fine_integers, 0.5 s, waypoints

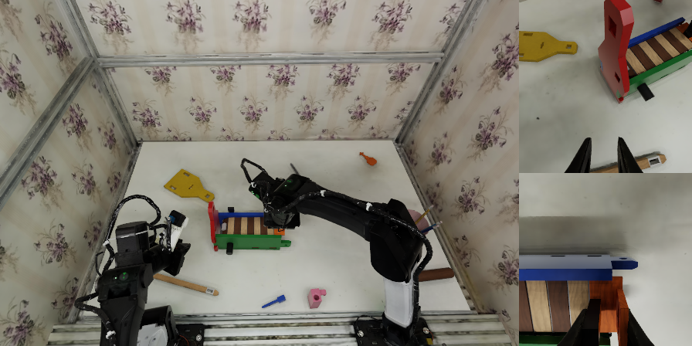R 296 -14 97, 25 0 -97, -2 -100 -1, 33. L 201 261 154, 65 -34 -68, -47 -88 -1, 25. Camera -149 59 875, 64 -2 -77, -2 -100 0
29583,-1420,9721,-31132,337,-3998,3285,20053,26065,15377,26404,-6636,11474,2465

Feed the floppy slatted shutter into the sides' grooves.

29408,-80,9720,-31320,430,-3903,2004,20050,26045,15384,26391,-6640,11474,2524
